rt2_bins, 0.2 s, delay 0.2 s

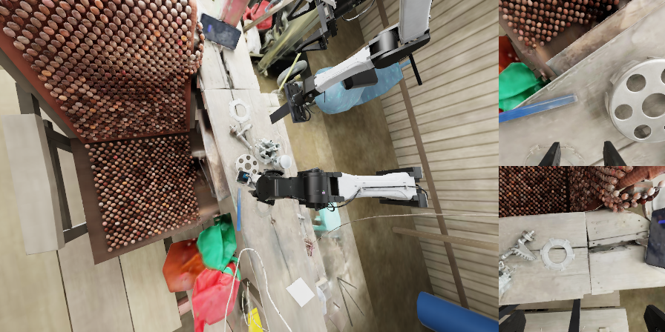R 274 -276 307, 49 0 -87, -1 -100 -1, 95. L 400 119 83, 16 -8 -98, -53 -85 -2, 36. Camera 653 65 589, -45 -4 -89, -87 23 43

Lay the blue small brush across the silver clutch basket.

0 128 128 128 128 128 128 0 136 143 123 128 129 78 162
